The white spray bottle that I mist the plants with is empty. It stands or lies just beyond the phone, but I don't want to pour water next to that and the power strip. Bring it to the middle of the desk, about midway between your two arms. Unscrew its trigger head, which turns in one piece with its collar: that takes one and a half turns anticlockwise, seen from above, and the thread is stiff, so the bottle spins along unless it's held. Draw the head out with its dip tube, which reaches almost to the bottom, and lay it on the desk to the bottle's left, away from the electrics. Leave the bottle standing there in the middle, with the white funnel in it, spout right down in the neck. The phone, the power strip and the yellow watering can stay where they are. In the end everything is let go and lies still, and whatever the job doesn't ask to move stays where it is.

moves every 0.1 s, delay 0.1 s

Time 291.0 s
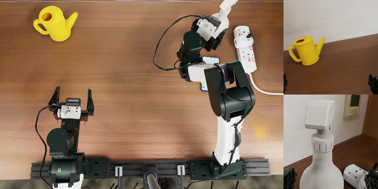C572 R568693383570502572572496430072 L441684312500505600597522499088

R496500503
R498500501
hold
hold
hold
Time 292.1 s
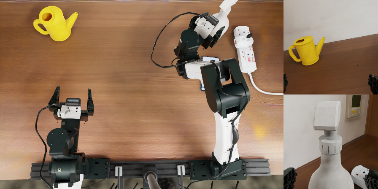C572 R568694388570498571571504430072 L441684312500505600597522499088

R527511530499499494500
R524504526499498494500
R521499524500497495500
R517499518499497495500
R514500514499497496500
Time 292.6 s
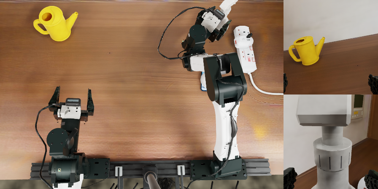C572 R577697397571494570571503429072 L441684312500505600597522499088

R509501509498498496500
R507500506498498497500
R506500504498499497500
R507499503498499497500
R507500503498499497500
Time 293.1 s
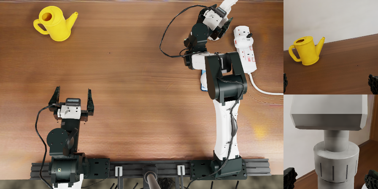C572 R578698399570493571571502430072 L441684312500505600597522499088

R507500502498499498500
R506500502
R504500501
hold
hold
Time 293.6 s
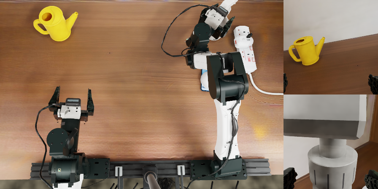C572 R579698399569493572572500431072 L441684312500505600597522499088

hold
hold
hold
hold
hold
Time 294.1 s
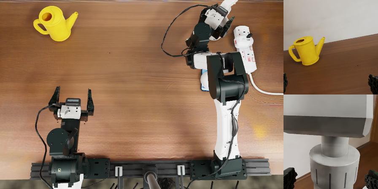C572 R579698400569493572572499431072 L441684312500505600597522499088

R500500499500500500460
R500500499500500500460
R500500499500500500460
R500500499500500500461
R500500499500500500463
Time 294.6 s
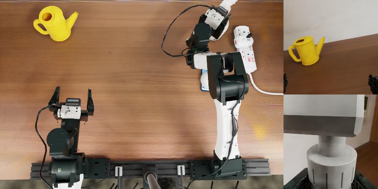C572 R580698400569493572572499431037 L441684312500505600597522499088

R500500499500500500463
R500500499500500500463
R500496499
R500491499
R494482501499497498490
R489473502498494497490
R476465503496486493490
R464457504495480490490
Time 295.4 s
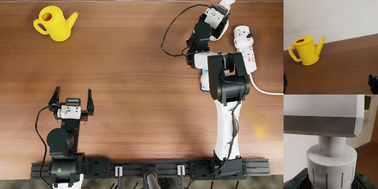C572 R578697400566496575575493434037 L441684312500505600597522499088

R449453504494471486490 L503496500498502503500
R436450504495464484490 L505493500497503506500
R423452499496459483490 L512482501494508514478
R416456494497456482490 L519465501493513521478
R415461484498455482490 L528451504492520529487
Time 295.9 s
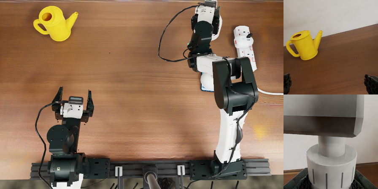C572 R560691400531504595591469472037 L443684312503516599595531492068

R415463477500454482490 L533446506492525535500
R417464468502454482490 L536446510492529538500
R418464461504454483490 L538447513494532540500
R422465453506454484490 L540450516496535540500
R425466447507454486490 L540453518498537539500
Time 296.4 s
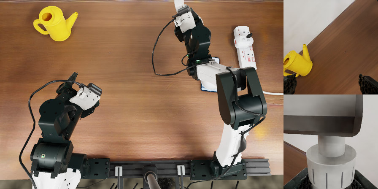C572 R532689390477514596583451526037 L456668315525542587562562452067

R431468440509455488490 L542458521501539537500
R435469435510455489490 L544461522502541535500
R441470431511456491490 L546467522503542532500
R446471428512457493490 L547469523504543530500
R454472432512461496490 L544476521505540525500
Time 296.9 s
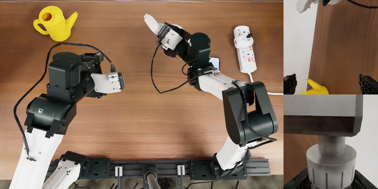C572 R511687368434520572551441563037 L473660324540566564498570429067

R461474437511465497490 L540477518506537520500
R471476451510473499490 L531481512506529514500
R478477462510479500490 L524484509506523509500
R485479475509487501490 L515486504506515504500
R489481483507491501490 L511488502505509501500
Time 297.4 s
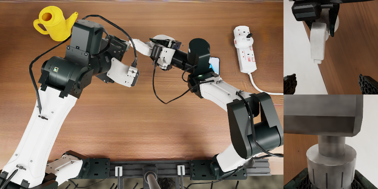C572 R502685352416519550529437572037 L483657329545574550461567437067

R492482488506494501490 L508489500504506499500
R493481491506496502490 L507488501503504498500
R493480492506496502490 L507488501502503498500
R493480493506497502490 L506489501502502498500
R494482494506497502490 L505492500502502498500
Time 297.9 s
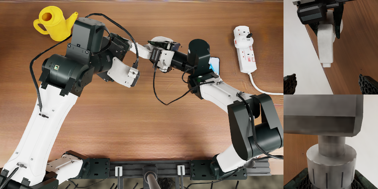C572 R501683350414518547526436572037 L484655329547572551458569441067

R496488497504498501490 L503497500
R498495499 L502497500
L502498501
L501498501
hold
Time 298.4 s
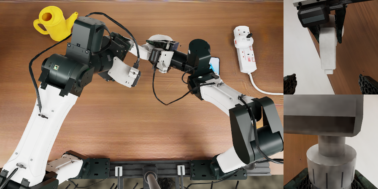C572 R499680349413516546525434570037 L485654329549572550458569441067

R500499502
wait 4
R500498502
R500498502
R500498501
R500498502
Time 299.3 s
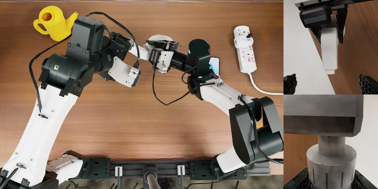C572 R499680349413516546525434570037 L485654329549571550458570442067

R500498502
R500498501
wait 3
L502503503499499500500
L504507506499498499500
L509516512497497498500
L512527516495495498500
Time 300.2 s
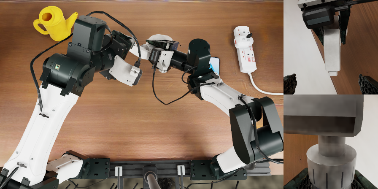C572 R499680349413516546525434570037 L487653331550569553460572444067

L512536516493495499500
L510541513491495501500
L507537510492496501500
L506533508494496502500
L503529505495497502500
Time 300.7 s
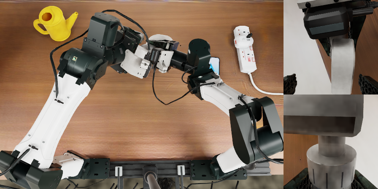C572 R499680349413516546525434570037 L494660338551568552463572442067

L502526502495497502500
L499523500495497502500
L498520498494498502500
L496519498495498503500
L496518498495498503500
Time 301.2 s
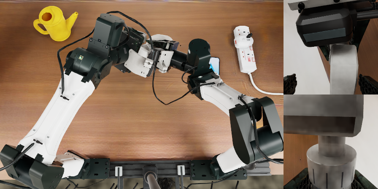C572 R499680349413516546525434570037 L495663339551569552464572441067

L496517498495498502500
L496517497495498502500
L497515497496498502500
L497511498497499502500
L498505499
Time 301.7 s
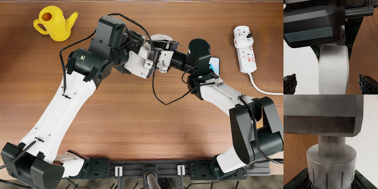C572 R499680349413516546525433570037 L494666339549571551463569438067

L499502499
L500501500
hold
hold
L500500500500500500460
L500500500500500500460
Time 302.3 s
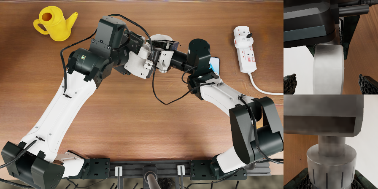C572 R499680349413516546525433570037 L494667339548572550463569438054

L500500500500500500460
L500500500500500500466
L500500500500500500475
L500500500500500500475
L500500500500500500475
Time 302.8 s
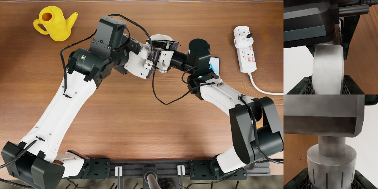C572 R499680349413516546525433570037 L494667339548572550463569438026

L500500500495493494490
L500500500491486489490
L500500500480470478490
L500500499472457468490
L500500500465447461490
L500500499462442457490
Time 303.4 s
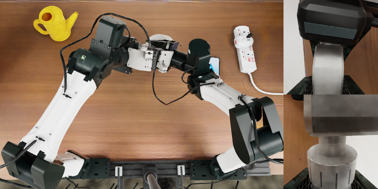C572 R499680349413516546525433570037 L494667339548572550504556417026

L500500499460440455490
L500500499459438454490
L500500499459438453490
L500500499458437453490
L500500499458438453490
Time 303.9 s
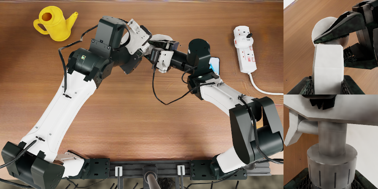C572 R500680350413516547525433570037 L494667339548572551578493437026

L500499499458438453490
L500499498459439453490
L500499498460439454490
L500499498467451462490
L500499498474462470490
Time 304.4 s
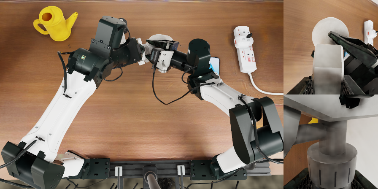C572 R500680350413516547525433570037 L494667339547572551576438518026

L498495495484476481535
L495490492490486489535
L491483487498497497530
R500502499 L489472487506506501511
L492466491520523512500
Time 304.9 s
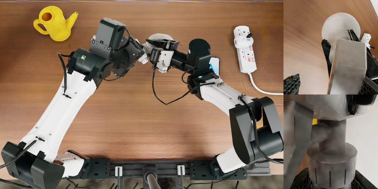C572 R499680349413515546525433569037 L492669335546577545564437543060

L493466496530538522500
R501502502 L495470501539550531500
R501502501 L496472503543557536500
R501502502 L497474502545561539500
R501501502 L497476501546563541500
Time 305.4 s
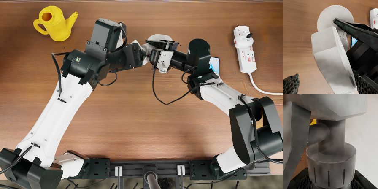C572 R499680349412515545524433570037 L491666334547576546588459479060

R501500502 L496478500546564543500
L496478501547565543500
L496478502547565543500
L497478502547565543500
L499481504547564542500
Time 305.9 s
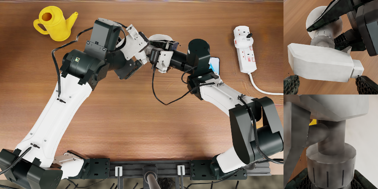C572 R499680349413516546525433570037 L491666334546576546546524414060

L502484507546564542500
L506491510545562540500
L510498513543561540500
L509504511534550534500
L508509507526540529500
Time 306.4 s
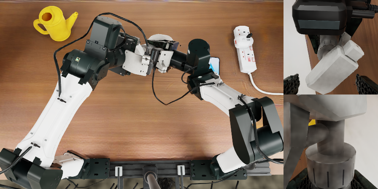C572 R499680350413516547526433570037 L492665338547572550463568437060

L506504504517526518500
L504499502511516510500
L502497502507508505500
L502497502505505503500
L502497501503503501500
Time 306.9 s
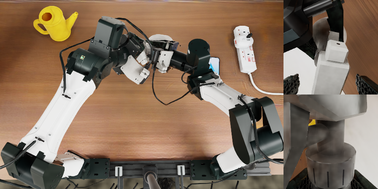C572 R499680349413516546525434570037 L493667338548573550442568455060

L502498501503503501500
L502498501
L502499500
hold
hold
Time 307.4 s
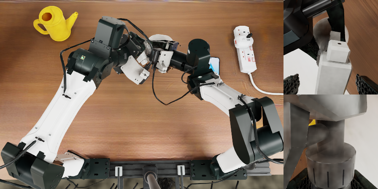C572 R499680349413516546525434570036 L494667339548572550440569458060

hold
hold
L500499500500500499460
L500499500500500499460
L500499500500500500460
L500499500500500500472
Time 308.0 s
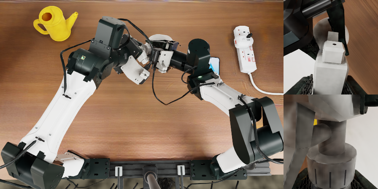C572 R499680349413516546525434570036 L494667339548572550440569459026

L500499500499499499475
L500499500499499499475
L500499500499499499475
L500499500495492494490
L500499500490485489490
L500499499480470478490
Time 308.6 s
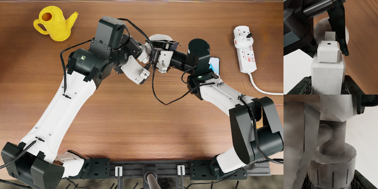C572 R499680349413516546525434570036 L494667339548572550444569454026

L500499500472458468490
L500498500466448461490
L500499499462443457490
L500499499460440455490
L500498499459439454490
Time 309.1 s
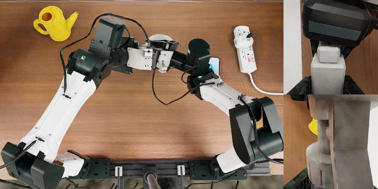C572 R499680349413516546525434570036 L494667339548572551511552415026

L500498499459438454490
L500498499459438454490
L500498499459438453490
L500498499459438453490
L500498499459438453490
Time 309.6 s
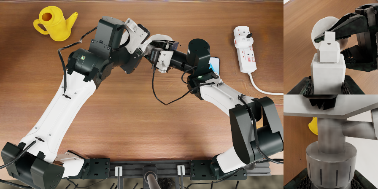C572 R499680349413516546525434570036 L494667339548572551581487443026

L500498498459438453490
L500498498460441455490
L500498498462443457490
L500498498470455466490
L499498498478467475490
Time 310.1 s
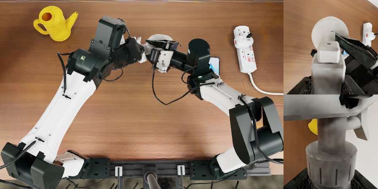C572 R499680349413516547525434570036 L494667339547572551574436522026

L496492494486480484535
L493487490492489491535
L490480488500500499530
R500503500 L488469489510508504511
R500503500 L489466494523524515500
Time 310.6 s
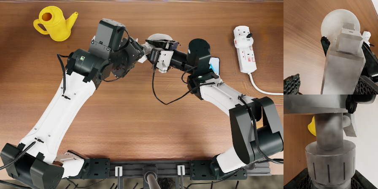C572 R499680349412515546525433570036 L492668334547576544565436541060

R501503501 L491468499532539525500
R501503501 L493476502538550534500
R501503501 L494481503542556539500
R500502500 L494483503544559542500
R500502500 L495483503545561543500
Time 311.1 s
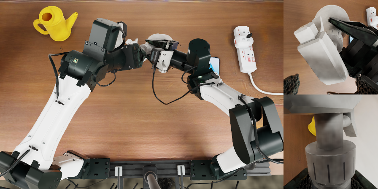C572 R499680349412515546525433570036 L491665333548575546588460474060

L495483503545561543500
L495483503546562543500
L495483503546562544500
L495483503546562544500
L497487506545561543500
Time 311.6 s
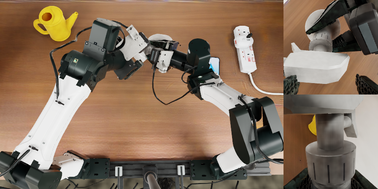C572 R499680349413516546525433570036 L491665333548574546544525414060

L499490508545561543500
L503496512544559542500
L506504515542557541500
L505510513533546536500
L504516509525537531500
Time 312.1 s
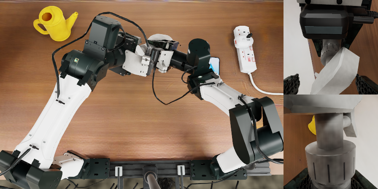C572 R499680349413516546525433570036 L493663337550570550464570438060

L502511505516524521500
L500507503509514513500
L499504502505507507500
L499504502503503504500
L499503502502502503500
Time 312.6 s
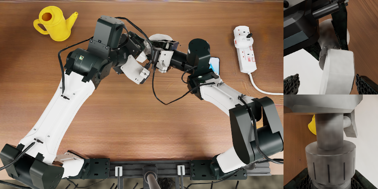C572 R499680349413516546525433570036 L494665338550571550443570457060

L498503501501501503500
L498503501
L499503501
L499502500
hold
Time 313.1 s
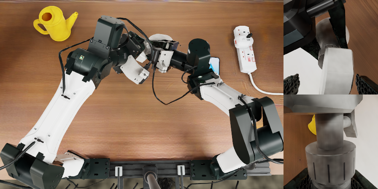C572 R499680349413516546525433570036 L494666339548572550441569458060

hold
hold
L500501499500500500460
L500501499500500500460
L500500499500500500460
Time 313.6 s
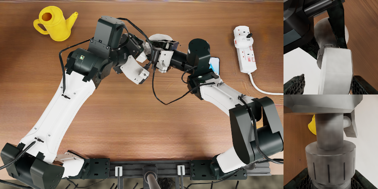C572 R499680349413516546525433570036 L493667338548572550441569458029

L500498500500500499472
L500498500500499499475
L500498500500499499475
L500498500500499499475
L500498500495492494490
L500498500491486489490
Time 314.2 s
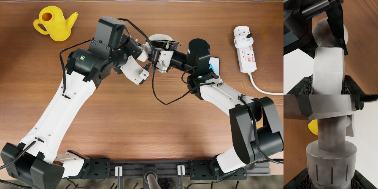C572 R499680349413516546525433570036 L494667338548572550441569458026

L500498500481471478490
L500498500473458469490
L500498500466448461490
L500498500463443458490
L499498500461441456490
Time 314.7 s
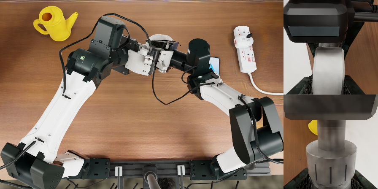C572 R499680349413516546525434570036 L494667338548572550493560421026

L499498499461440455490
L499498499460439455490
L499499499460439455490
L499499499460439454490
L499499499460439454490
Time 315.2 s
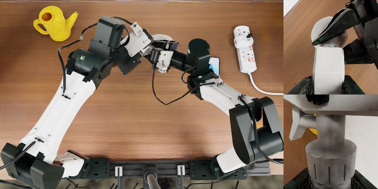C572 R499680349413516546525433570036 L494666338548572551571503429026

L499499499459439454490
L499499498459439454490
L500499498459439454490
L500499498460440454490
L500499498460440455490
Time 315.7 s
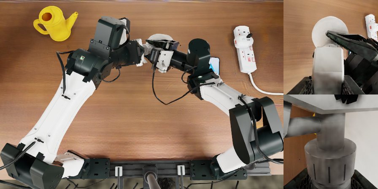C572 R499680350413516547525433570036 L493666338547572551581441508026

L500499498460441455490
L500498498463445458490
L500498498466450461490
L498495496476464472490
L496492494484477481490
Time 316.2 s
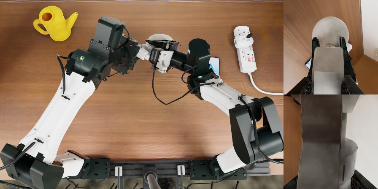C572 R499680350413516546525433570036 L493666338547572551521435573026

L494490492491487489490
L494488491495494494490
R501501502 L496487493498497496490
R502501504 L498487496500499497490
R502501504 L499487497
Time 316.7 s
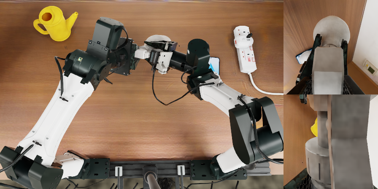C572 R498680348411515543523433571036 L492666337547573550509440580026

R502501504 L499488497
R502501504 L499488497
R502501504 L499488497
R502501504 L499488497
R503502504 L500489498502501498490
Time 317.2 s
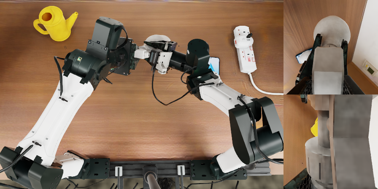C572 R498680348411515543523433571036 L492665336547573549508441580026

R503502504 L501491498
R502502502 L502494500
L501496503
R500501498 L501497503
R500501498 L501497503
R499501498 L501498503
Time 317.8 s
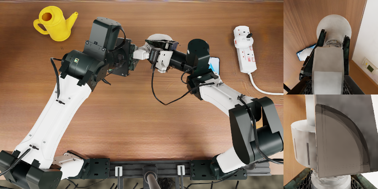C572 R499680350413515547526433570036 L492664335548573549508441580026

R498501497 L500498503
R498501497 L499499502
R498501498 L499499502
R498501498 L499500502
R499501498 L499500502
R499501498 L499501502
R499501498 L499501501
R499501498 L499501501
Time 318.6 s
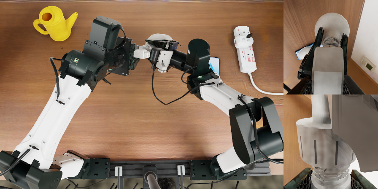C572 R499680350413515547526433570036 L492663335549572549508440580026

L499501501
L499501501
L499502501
L499502500
R501502501 L497498498
R502503502 L495495495
R504507505 L489486488
